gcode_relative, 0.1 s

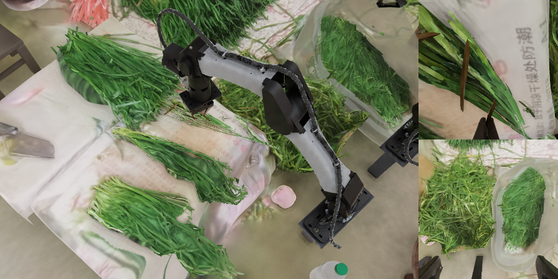R 277 -224 308, 46 -2 -89, 0 -100 2, 93. L 447 269 52, -5 -1 -100, -17 -99 1, 4. Camera 18 606 941, 35 -29 -89, -65 -76 0

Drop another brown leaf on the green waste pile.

T2 G91 G1 X-0.2 Y0.4 Z-0.3 A-0.1 B0.1 C0.2 S0.0
